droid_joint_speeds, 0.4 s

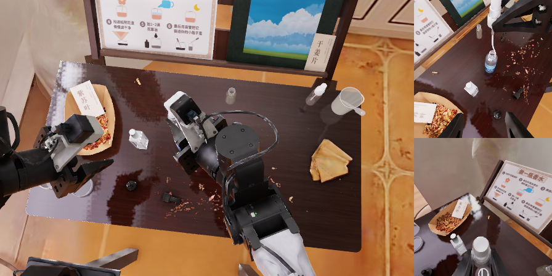R joints 28 78 50 5 -20 -9, 344 26 211, 59 72 -37, 77 -64 -2, 20. L joints 5 63 59 -53 38 44, 269 153 207, 46 -57 -68, -77 -64 1, 50. Camera 179 -53 760, 24 3 -97, 14 -99 0

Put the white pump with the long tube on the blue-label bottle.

[-0.05, 0.07, -0.21, 0.26, 0.02, -0.01, 0.85, 0.00, 0.00, 0.00, 0.00, 0.00, 0.00, 0.46]
